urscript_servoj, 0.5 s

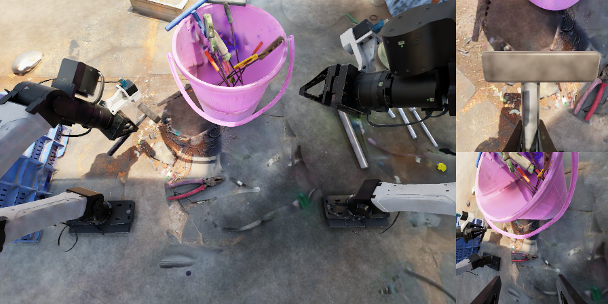R joints 53 70 97 -73 2 55, 179 -175 365, 45 54 -71, 10 -82 -56, 60. L joints -18 67 58 -61 17 20, 221 275 163, 21 -38 -90, -68 -72 14, 16. Camera -88 8 745, 36 -1 -93, -2 -100 0
servoj([0.9271, 1.2169, 1.6990, -1.2770, 0.0357, 0.9532]) # right
rq_move(92) # right
servoj([-0.3135, 1.1751, 1.0061, -1.0663, 0.3043, 0.3576]) # left
rq_move(212) # left

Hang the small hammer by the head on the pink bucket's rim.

servoj([1.2351, 1.3105, 1.7903, -1.0636, 0.1479, 1.2441]) # right
rq_move(94) # right
servoj([-0.7965, 1.1136, 1.3041, -0.9907, 0.2530, -0.1099]) # left
rq_move(255) # left
